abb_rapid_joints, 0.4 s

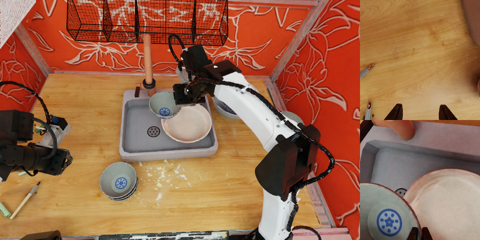R joints 28 118 114 -58 -7 16, 438 -48 185, 36 34 -87, 28 -93 -24, 6. L joints 5 63 52 -58 7 18, 239 305 146, 37 -10 -92, -25 -97 0, 38. Camera 0 0 717, 56 -7 -83, -3 -100 7
T_ROB_R: MoveAbsJ [27.8,117.5,114.4,-58.1,-7.0,15.9], vmax, fine, tool0;
T_ROB_R: g_MoveTo 5.6;
T_ROB_L: MoveAbsJ [5.0,62.7,52.1,-58.2,7.3,18.5], vmax, fine, tool0;
T_ROB_L: g_MoveTo 37.9;

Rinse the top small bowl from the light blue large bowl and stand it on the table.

T_ROB_R: MoveAbsJ [30.4,116.9,112.3,-52.9,-6.3,18.3], vmax, fine, tool0;
T_ROB_R: g_MoveTo 0.0;
T_ROB_L: g_MoveTo 38.5;
